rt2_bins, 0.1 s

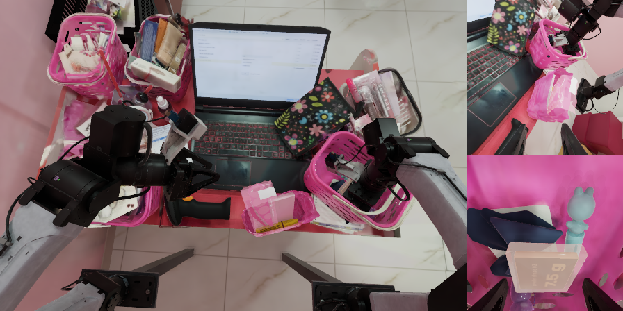R 275 -325 57, -16 -12 -98, 79 -62 -5, 78. L 273 56 251, 12 -82 -56, -69 -48 55, 37. Camera 170 -7 735, 28 3 -96, 4 -100 -2

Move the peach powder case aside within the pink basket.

0 128 128 128 128 128 128 44 129 130 130 128 130 130 152
